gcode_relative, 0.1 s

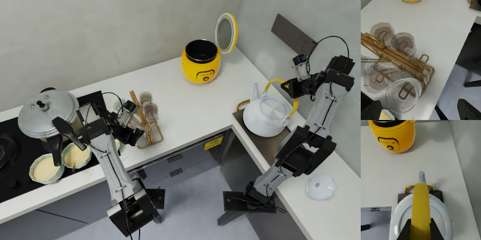R 397 -356 289, 68 32 -66, 41 -91 -2, 20. L 221 248 228, 62 -37 -70, -55 -84 -4, 91. Camera -177 40 900, 54 3 -84, 4 -100 -1

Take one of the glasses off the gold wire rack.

T1 G91 G1 X0.3 Y0.6 Z0.3 A0.1 B0.0 C0.2 S0.0
T2 G91 G1 X-2.0 Y10.5 Z-15.9 A-2.2 B0.8 C4.3 S92.1
